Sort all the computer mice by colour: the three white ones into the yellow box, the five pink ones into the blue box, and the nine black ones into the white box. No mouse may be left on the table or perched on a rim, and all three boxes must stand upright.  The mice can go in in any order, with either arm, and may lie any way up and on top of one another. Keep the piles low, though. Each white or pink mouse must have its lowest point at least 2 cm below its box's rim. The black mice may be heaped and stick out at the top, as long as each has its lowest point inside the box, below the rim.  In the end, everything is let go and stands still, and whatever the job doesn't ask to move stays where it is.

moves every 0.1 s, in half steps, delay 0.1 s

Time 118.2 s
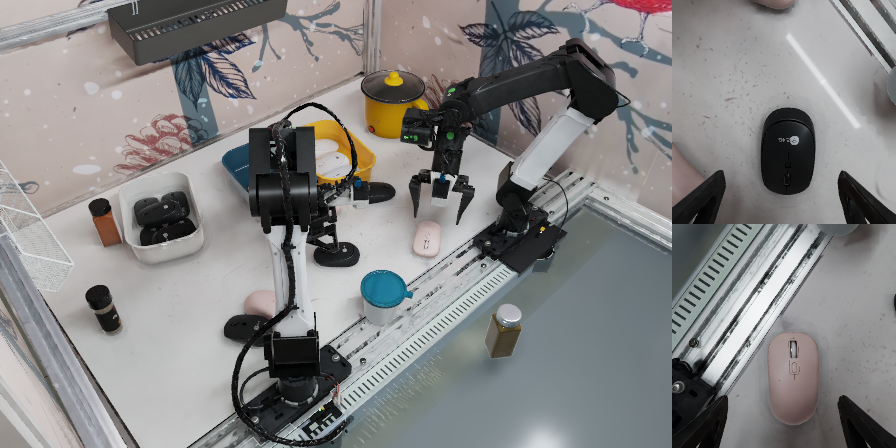C543 R551690468488589456404501528086 L495697457542591504504503400086

L521494490499506490500
L521494490499506490500
L521496490499506490500
L521496490499506490500
L521494490499506490500
L521494490499506490500
L521496490499506490500
L521494490499506490500
L521494490499506490500
L521496490499506490500
L521496490499506490500
L521494490499506490500
L521494490499506490500
L521496490499506490500
L521496490499506490500
L521494490499506490500
L521494490499506490500
L521494490499506490500
L521494490499506490500
L521494490499506490500
L519496489499506492500
L515498489498504494500
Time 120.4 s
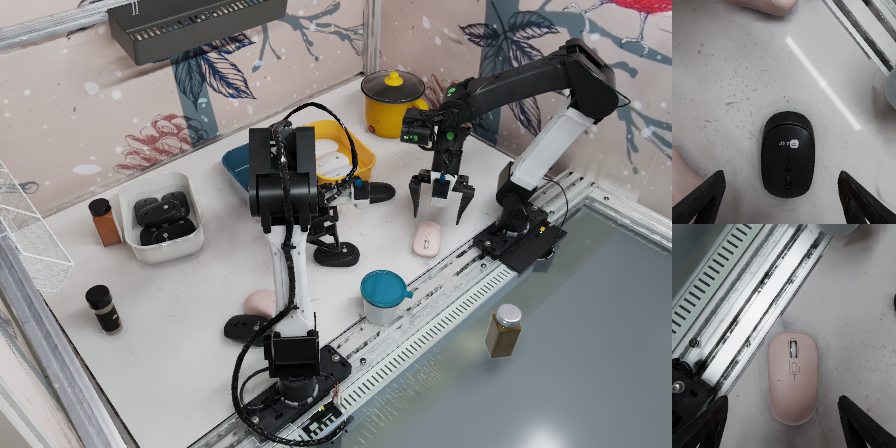C543 R551690468488589456404501528086 L496696456544590504503503400086

L509498491
L504498494
L502496496
L502496496
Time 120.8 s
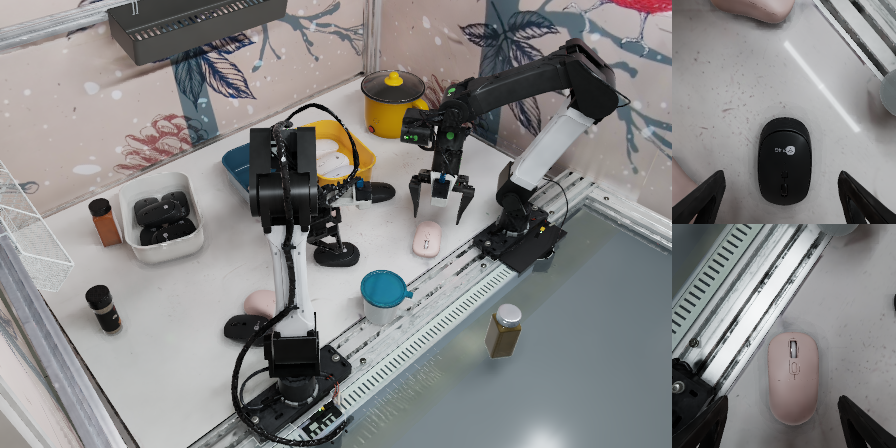C543 R551690468488589456404501528086 L497697456546589503502503400086

L502498496
L502498496
L502498496
R484524505500498504500 L502518504502502500500
R469548510503496510500 L499540514506504498500
R467574507501496510500 L499566514506504500500
R470584504501498510500 L499582514506502500500
R470572504501498510500 L497574512
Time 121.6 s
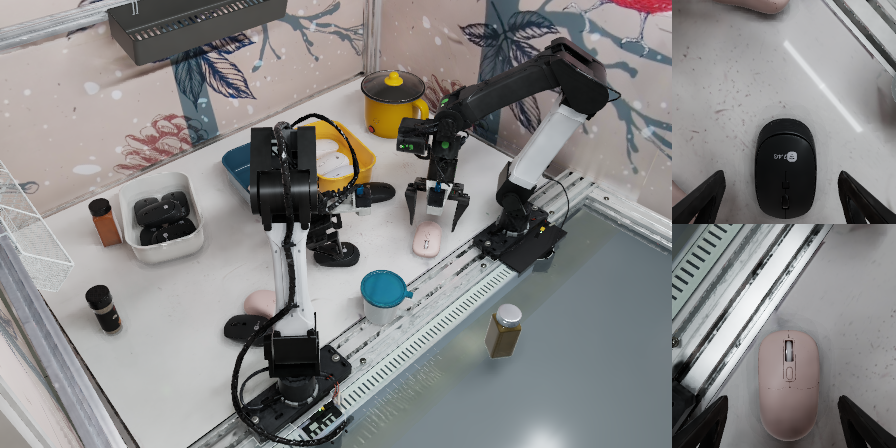C543 R549699469489589456404501527086 L497704455546589502501502400086

R468556503503498510500 L497558514508500501500
R482534499502498506500 L497536510504500500500
R500522494498500500500 L498526502498500500500
R508514495498500496460 L498516498498500500460
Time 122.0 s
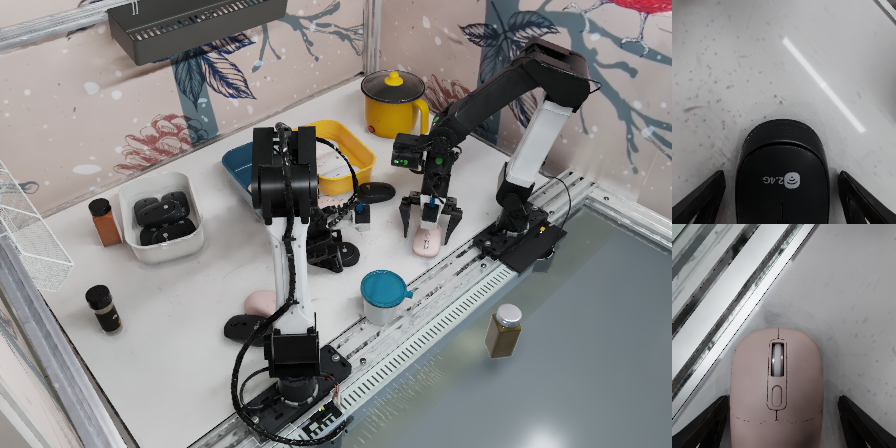C543 R547706469487589456403499525086 L497711456546589503501503400086

R510512495498500496460 L498512498498500500460
R506512498500500498477 L498512496496500500479
R502512498500500498487 L496512496496500502487
R502512498500500498486 L496512496496500502487
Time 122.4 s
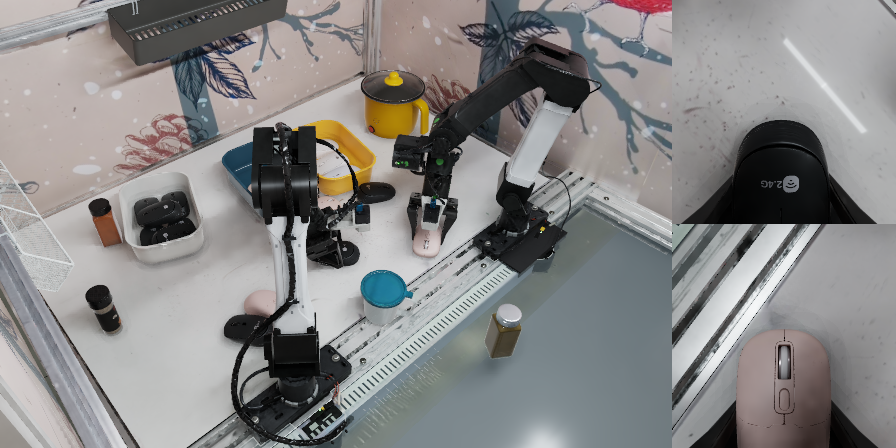C543 R548706468489589455403501526058 L498711456546589503500504400060

R504512498500500498486 L496512496496500502487
R498484502500500500490 L492482497498500502490
R492454505502500502490 L488452501500500502490
R464422521504506502490 L458416503493488508490
R441396537506510500490 L429382510489474513490
R415396556510518499490 L386376523486454523490
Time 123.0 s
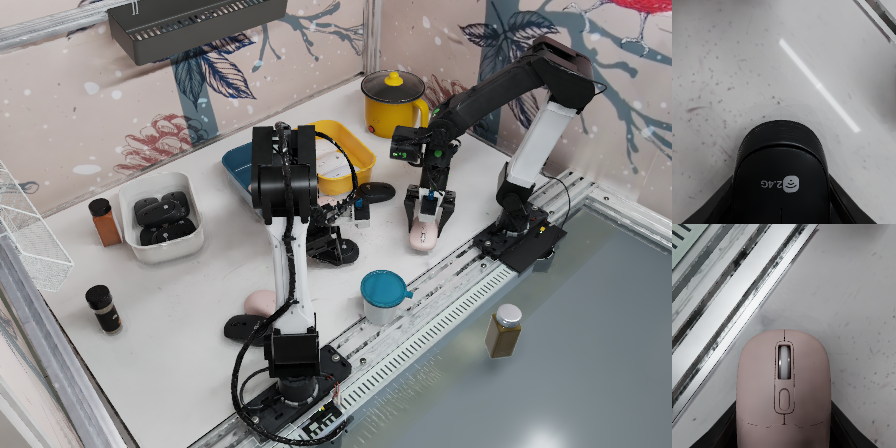C543 R542696470484589457403495526058 L495704457546589502503501400060

R404408569512526497490 L362390523480440528490
R394430578514532497490 L346416524479426534490
R385444585516536499490 L337430527479416536490
R372458590518540505490 L331452533483404537490
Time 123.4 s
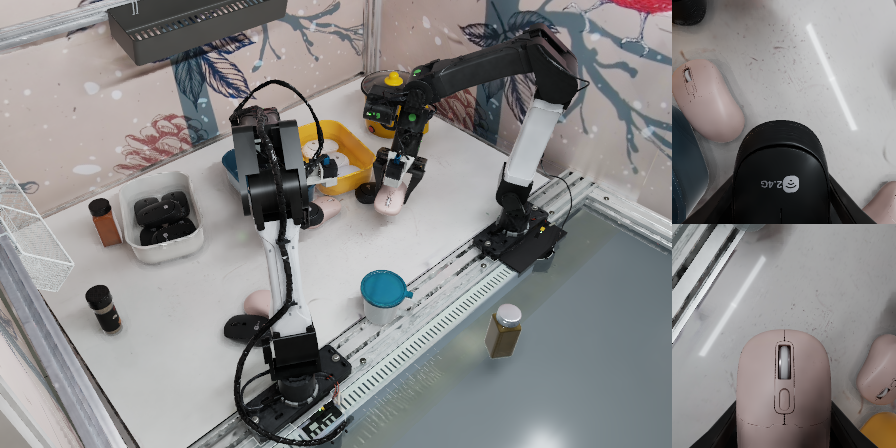C543 R523681481476591466407489536058 L473687465531594513535501406060

R366468596519544510490 L324466540489396535490
R358478601519546514490 L322478540495392534490
R349484606521548518490 L320482542501390532490
R341488610520548524490 L316484550512388531490
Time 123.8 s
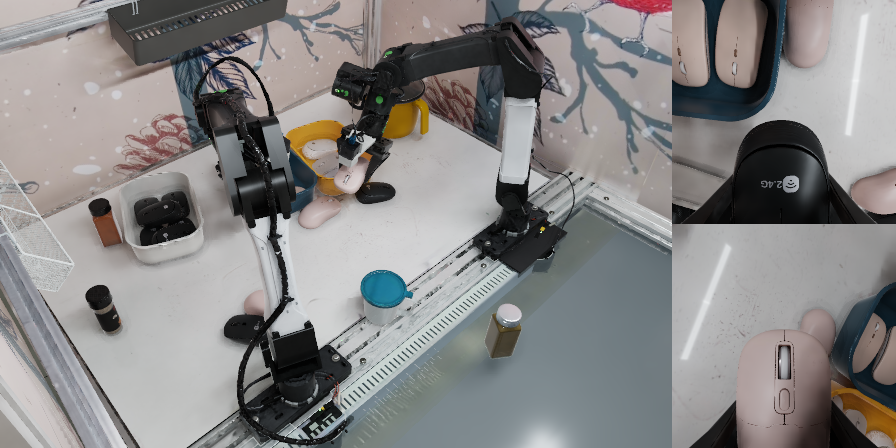C543 R502678493467592479416482552058 L449684470510598518575505434060

R339492612520548528490 L309486557522386532490
R335496613518546529490 L304490563530388528490
R332498615518544531490 L300490566536392529490
R332502615516542531490 L298494568540400525490
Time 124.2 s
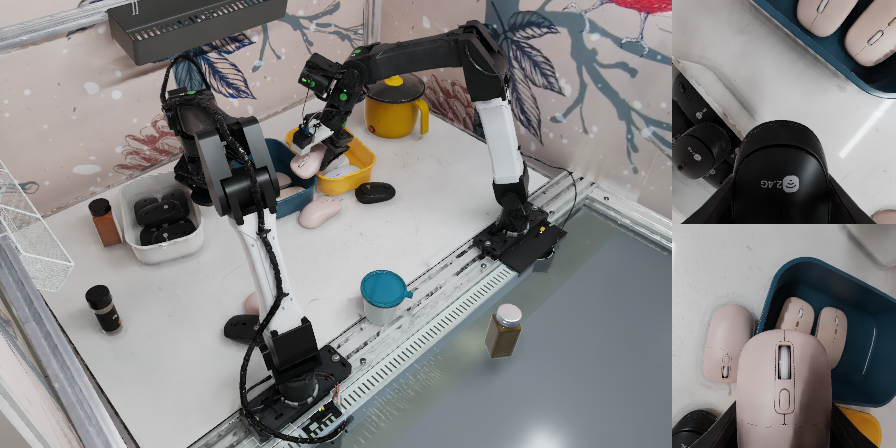C543 R478680506455589493430470565058 L425686477489596524597516480060

R334504615514538531490 L298494568544406526490
R353504605512532529490 L316494564542422521490
R374506594510528525490 L335490557538436521490
R414502571507522519490 L372482544531454518490
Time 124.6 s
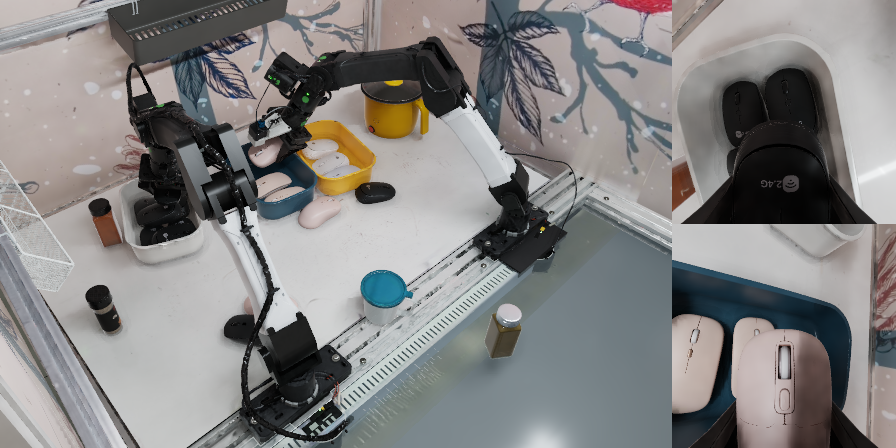C543 R458683517447584503442460571058 L404691485475592529596521516060

R440496553505516514490 L401474534525466518490
R469494536503512508490 L432468521519476516490
R482494529504510506490 L449466516515482515490
R490496525504508506490 L457468511511486515490
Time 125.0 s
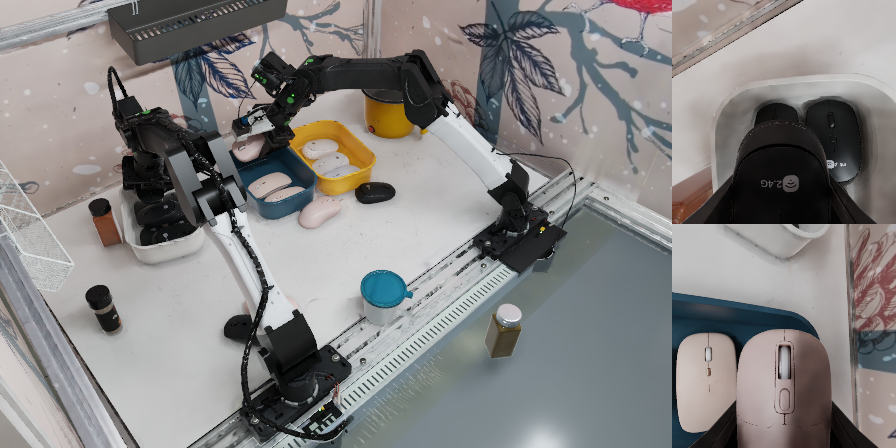C543 R449684522443582507448457573058 L394693489469590532593521530060

R490498523504508506490 L459468511511488515490
R490498523504508506490 L459468509511488515490
R490500523504508506490 L459470509509488515490
R490500523504506506490 L459470509509488515490
R490500523504506506490 L459470509509488515490
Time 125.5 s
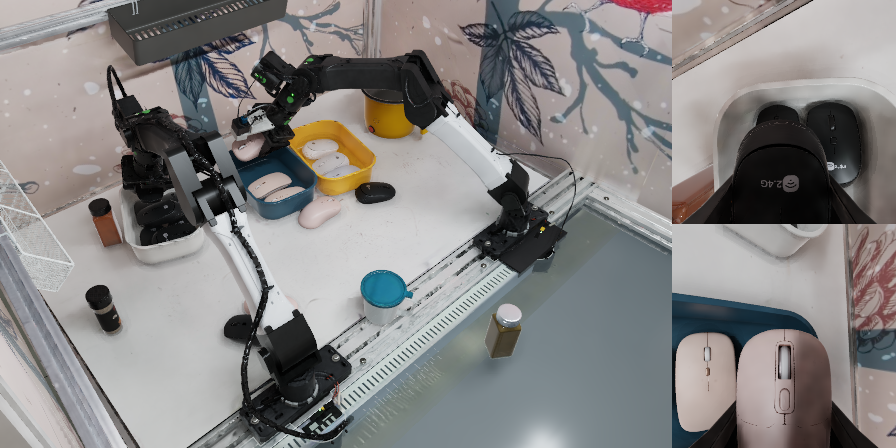C543 R450684522443582508448457573058 L394693489469589533593521530060

R488498523504506506490 L461472507509490515490
R490498521504506506490 L461474505509490513490
R490498523504506506490 L465476505507490513490
R490500523504506506490 L470478504507492511490
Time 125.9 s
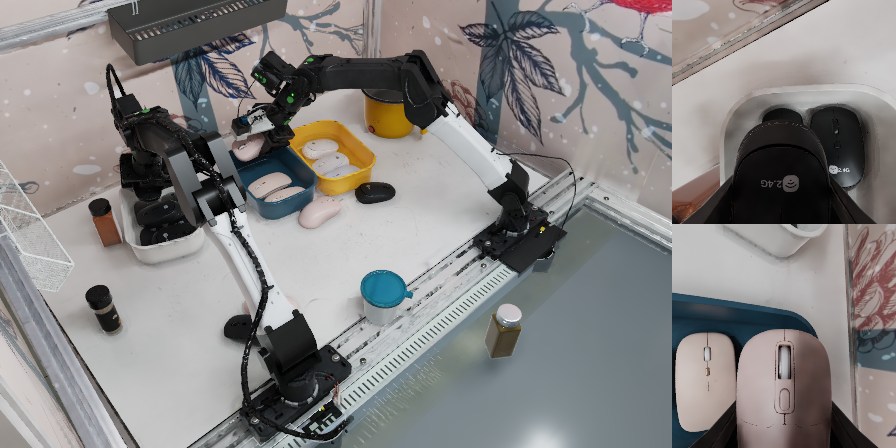C543 R450684522443582508448457573058 L393692490467589533592522532060

R490500523504506506490 L471478506507492511490
R490498523504506506490 L473480506507492511490
R490500523504506506490 L474480504507492511490
R488500521504506506490 L474480504507492511490
R488498521504506506490 L474482504505494508490
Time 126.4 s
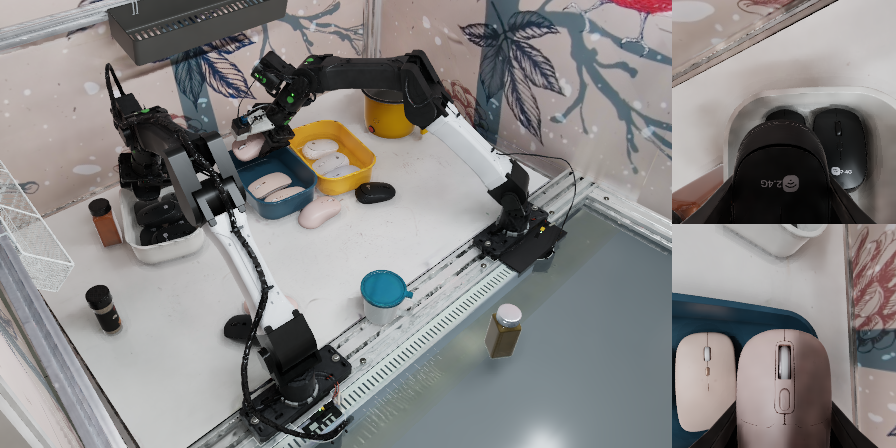C543 R450684523443582508448457574058 L392692490466588533592523532060

R488498521504506506490 L476482502505494508490
R488498521504506506490 L476482502505494508490
R490498521504506506490 L476482502505494508490
R490498521504506506490 L476482502505494508490
R488498521504506506490 L476482502505494508490
R488500519504506506490 L476482502505494508490
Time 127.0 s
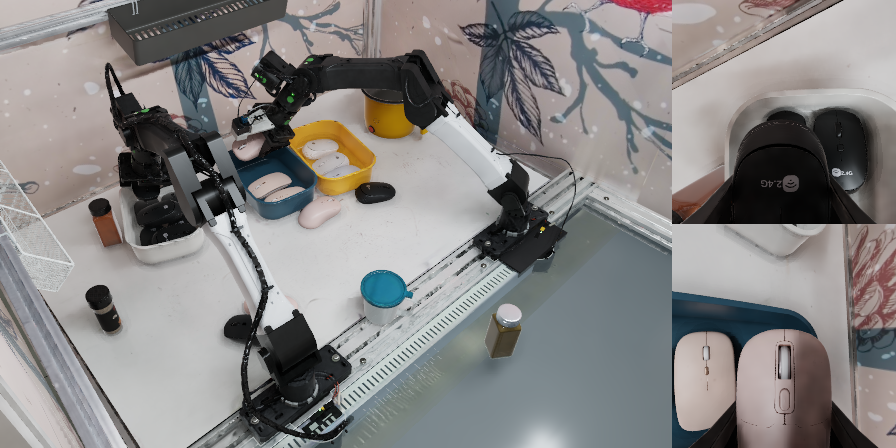C543 R450684523443582508448457574058 L392691490466588534592523532060

R488498519504506506490 L476482502505494508490
R489498517504506506490 L478482502505494508490
R489498517502506506490 L482484503506494506490
R489498517502504506490 L490490503504496504490
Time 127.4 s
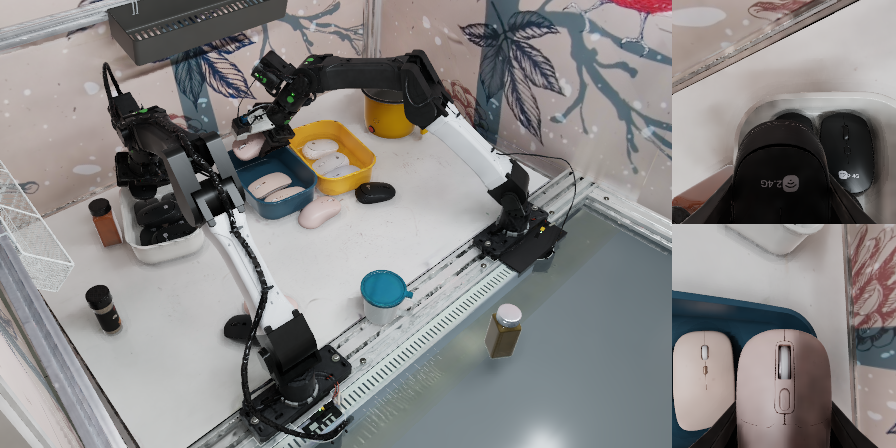C543 R450684523443582509448456574058 L390691490464587534591524534060

R489498517504504506490 L496492504
R489498517504504506490 L498492504
R489498515504504506490 L498492504
R489498515504504506490 L498492504
R489498515504504506490 L498492504
R489500515504504506490 L498494504
R489500515504504506490 L500494504
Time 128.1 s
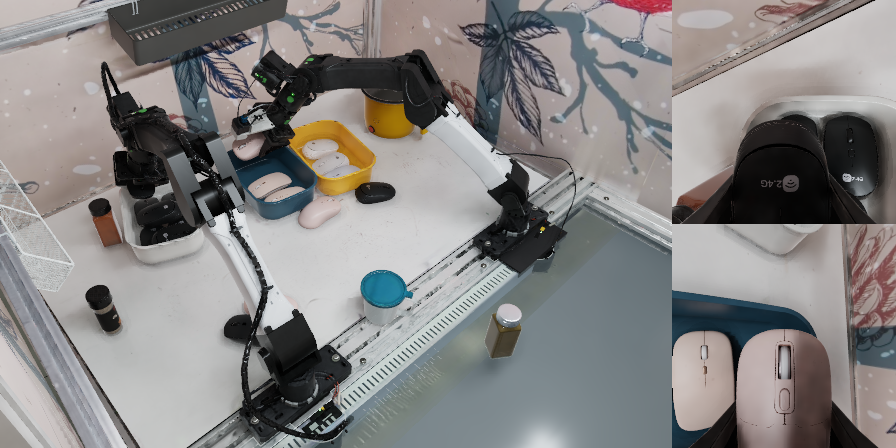C543 R450684523443582509449456574058 L389690490463586534590525536060

R491500513502504504490 L500494502
R493504513 L500496502
R493504511 L500496502
R493502511 L500496502
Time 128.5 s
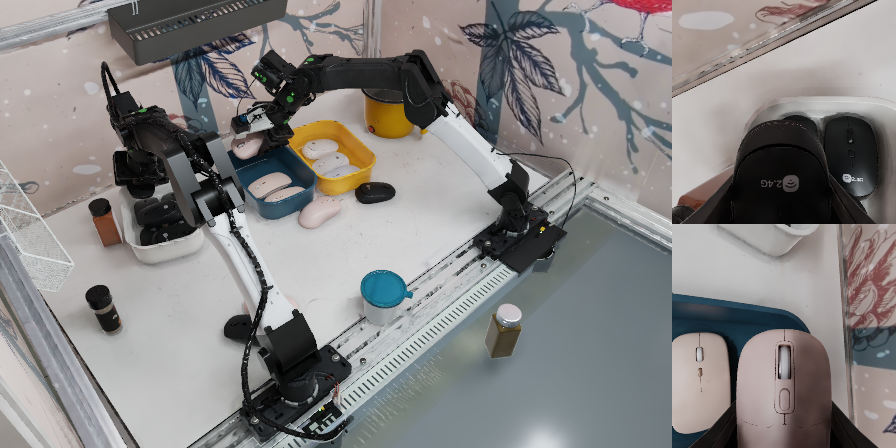C543 R449684524442581509449455574058 L389690490462586534590525536060

R493500511 L500496502
R493498511 L500496502
R493496511 L500496502
R493496511 L500496502
R493518511499502492490 L500508500491500493490
R493540513493502481490 L500522500481500486490
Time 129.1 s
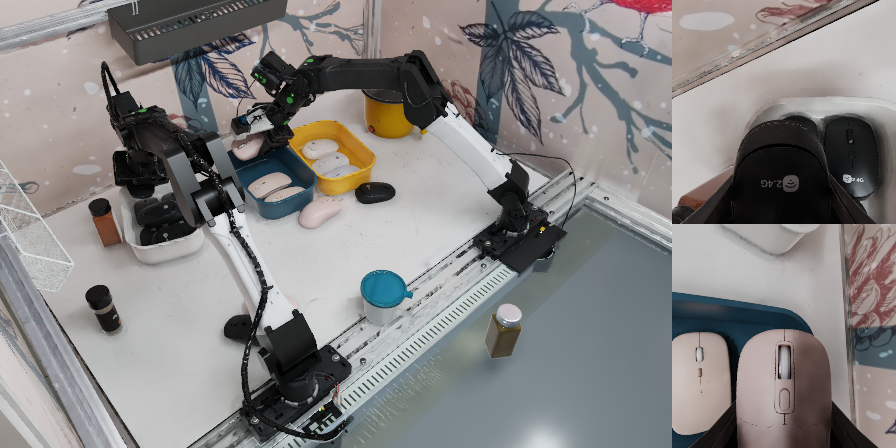C543 R449684524443581509449456574058 L389689490462586534590525536060

R499570512494502479490 L504542494479500484490
R518598503492500475490 L520572475475500480490
R530594498494500477490 L531578462475500480490
R516572501497500490490 L522564472483500487490
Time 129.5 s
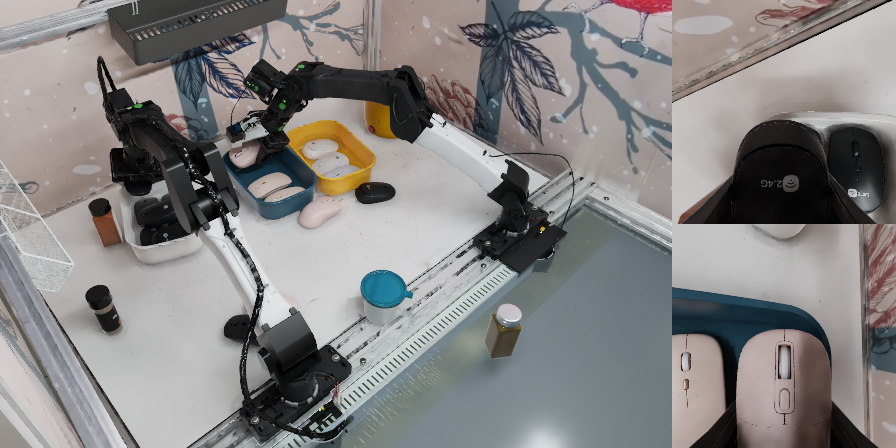C543 R448694525450586507446463575058 L387693492466589530591523535060

R504548506 L516548481491500491490
R491520511504500506490 L509532491494500496490
R487496511505500508514 L504512496500500498514
R489494509504500506508 L506510494498500498508
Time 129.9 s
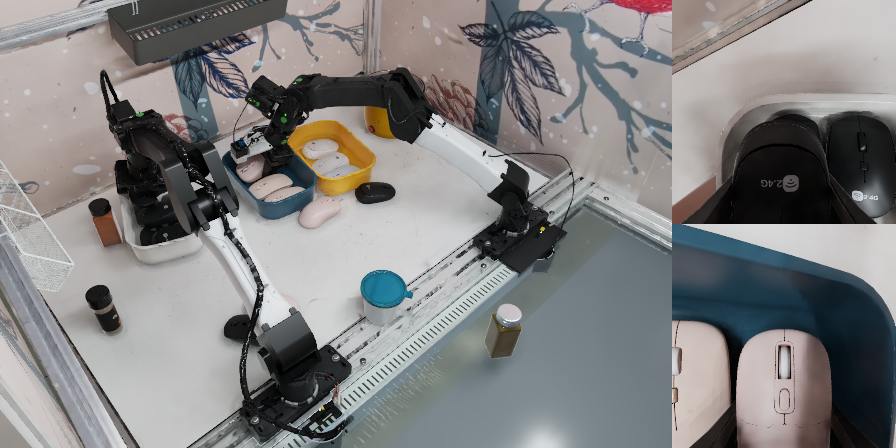C543 R449701525453588506445466576059 L388698491468591527591522534061

R491488509504500506505 L507510492498500498505
R495488508 L507504492
R494488506 L509504491
R496488506 L509502491
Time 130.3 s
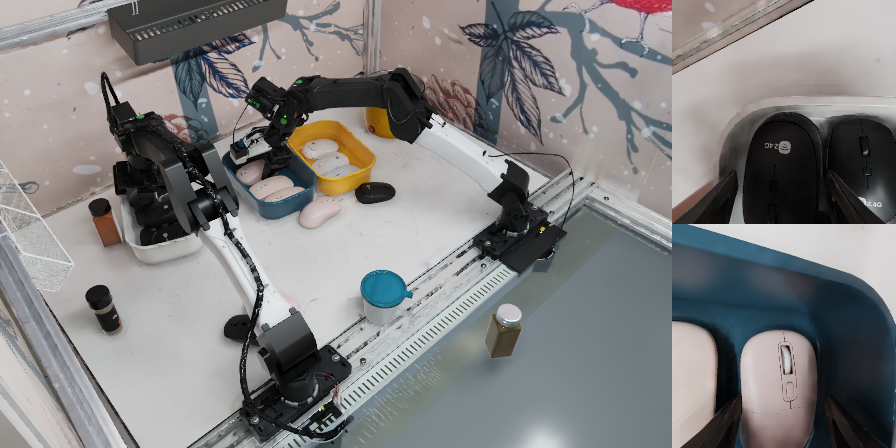C543 R448702525452588506445465576066 L388699491467590527591523534067

R496490506 L509502491
R496460506503500508500 L511474489500500500500
R498430504505500512500 L511444487504500502500
R515386493505508512500 L533416459502496498500
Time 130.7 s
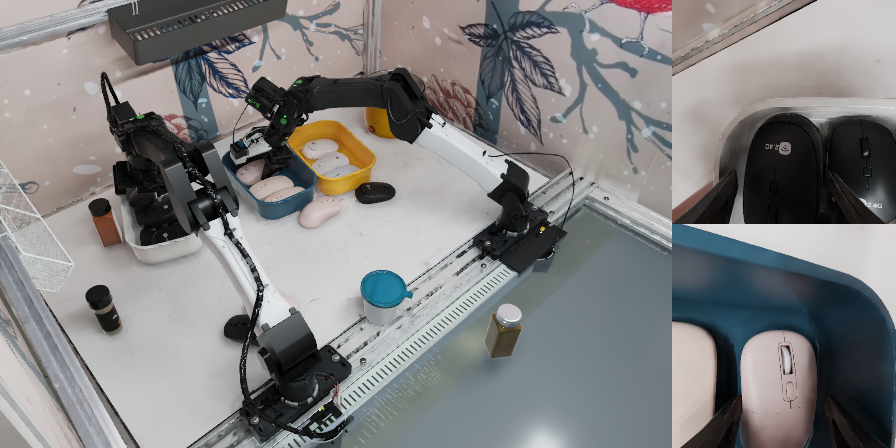C543 R448702525452588506445465576066 L388699491467590528591523534067

R531342484503516510500 L554388430502490496500
R550308472503530508460 L581404394503480490500
R569304459500540502460 L594434375505470486500
R593334435496550496460 L603476364508456481500
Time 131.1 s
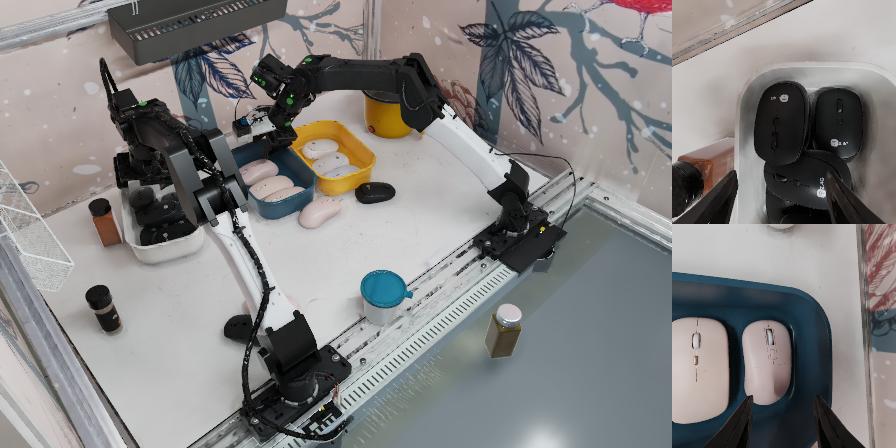C543 R454678523449585513456461581027 L399685478469591526589519541067

R612368423495556490480 L599500365510448479500
R631418416494562494491 L599508365514438479500
R639446417498568500500 L597504365516432479500
R643488419502568506500 L599500363516428481500
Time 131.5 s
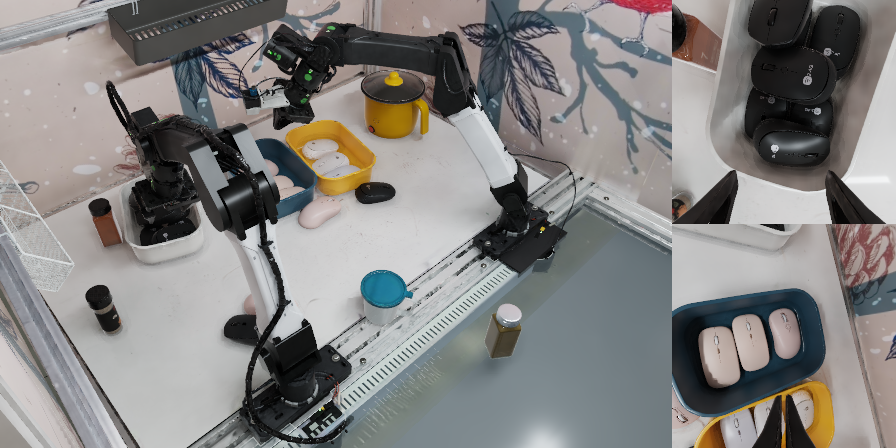C543 R472663507459589522474466590005 L416686455473594521576508564067

R626504424505568516500 L599502363514426479500
R599548442506564523500 L601508360512428479500
R571582460508560525500 L606516354508428479500
R533602485508548523500 L610524346504434476500
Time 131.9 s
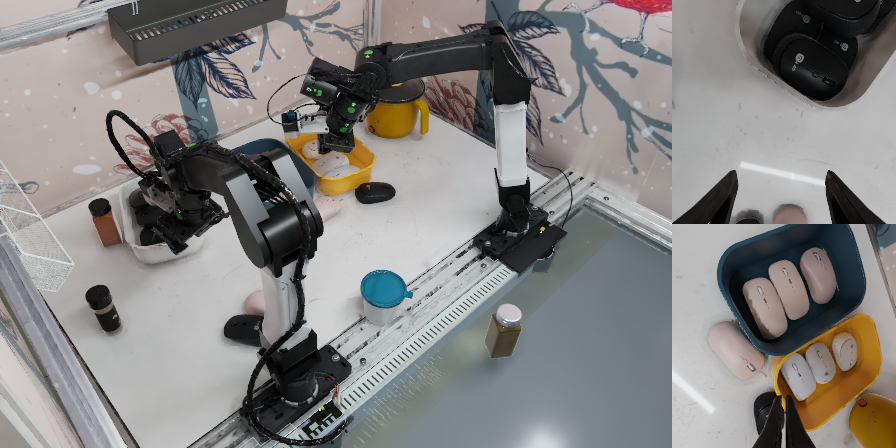C543 R493673493467588533498464593005 L432684436473594521550495586067

R506606500506536521500 L613530344502438476500
R483566511506524523500 L602542358498448480500
R475542512506516521500 L594554375494458479500
R475518508507510517500 L569564409489474481500
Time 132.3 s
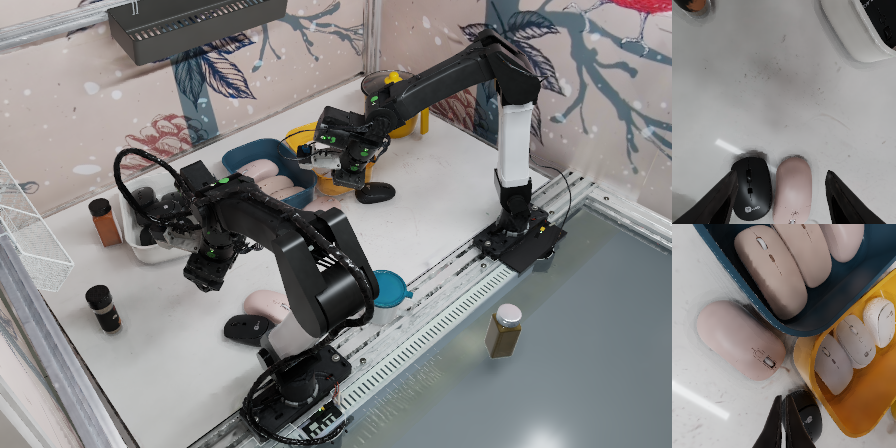C543 R496687492469587538511463592005 L444686419473594520528487595067

R484504505505506512500 L547568436485484483500
R490500505506504506500 L529552458485492487500
R494502504506504504500 L522534472489496489500
R498502504506502502500 L516522479491498493500
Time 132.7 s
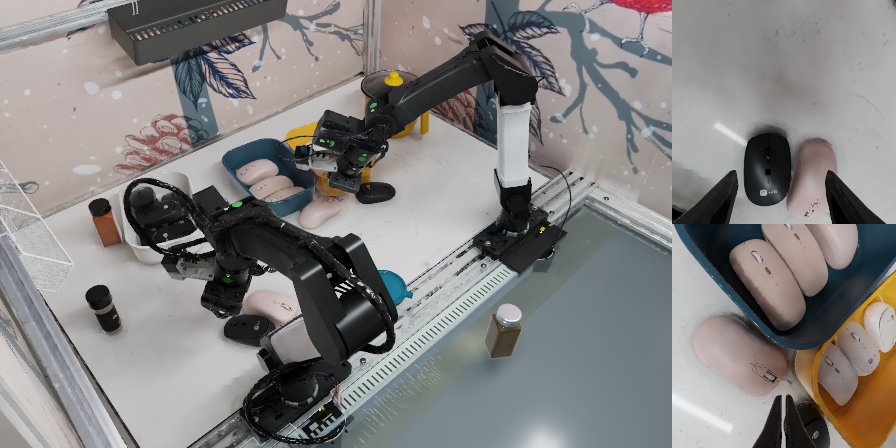C543 R494689492465585539515464592005 L450692411477596516519488598067

R500502504 L514520479491498493500
R502504502 L514520479492500493500
R502504502 L514518481492500495500
R502502502 L516518481492500495500
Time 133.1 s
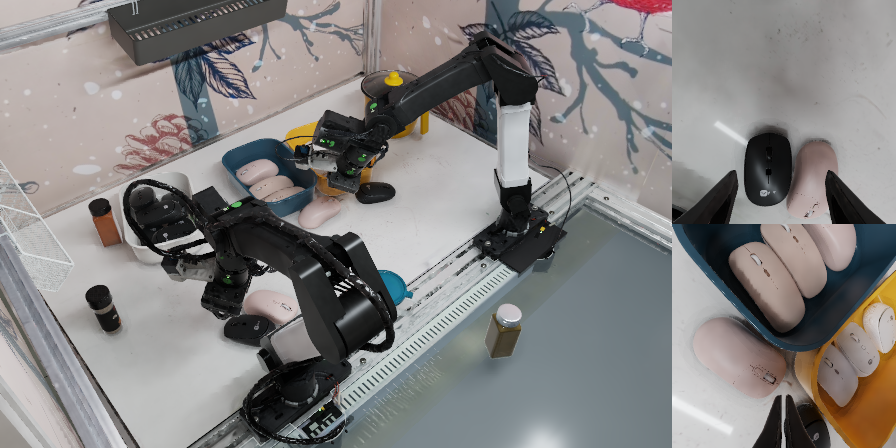C543 R494689492465585540516464592005 L450693411477596515517489598067

L516518481492502495500
L516518481492502495500
L516518481492502495500
L516518481492502495500
L518518481492502495500
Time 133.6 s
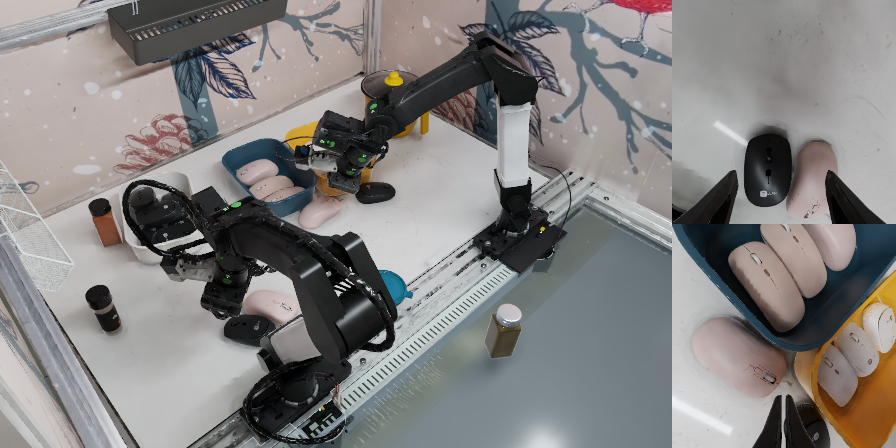C543 R494689492465584540515463591005 L449692411477596515517488598067

L518518481492502495500
L515514483492502495500
L513512485492502495500
L513512485492502495500
